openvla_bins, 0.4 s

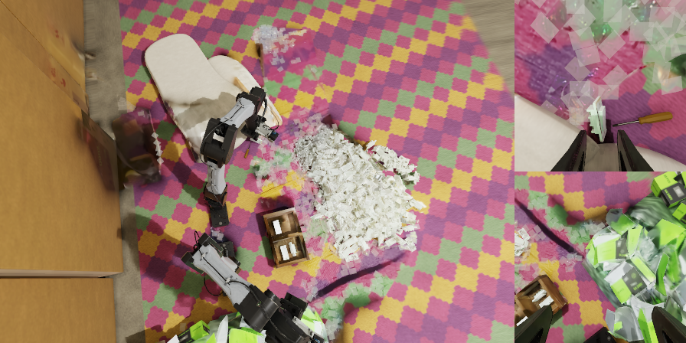R 105 437 885, 43 48 76, -46 85 -28, 92. L 0 -153 1347, 18 44 88, -54 79 -29, 31. Camera 1292, 0 -32 -95

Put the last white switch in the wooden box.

128 128 128 128 128 128 255 128 128 128 128 128 128 80
